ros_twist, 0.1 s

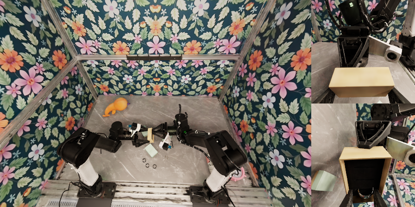R 288 -2 157, 3 98 -20, 2 20 98, 28. L 263 34 154, 4 -100 -5, -100 -5 2, 76. Camera -103 -46 853, 67 5 -74, 4 -100 -3

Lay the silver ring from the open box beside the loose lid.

right_twist: {linear: {x: -0.001, y: 0.010, z: -0.001}, angular: {x: 0.00, y: 0.00, z: 0.00}}
right_gripper: {position: 0.028}
left_twist: {linear: {x: 0.000, y: 0.000, z: -0.004}, angular: {x: 0.01, y: 0.02, z: 0.01}}
left_gripper: {position: 0.074}
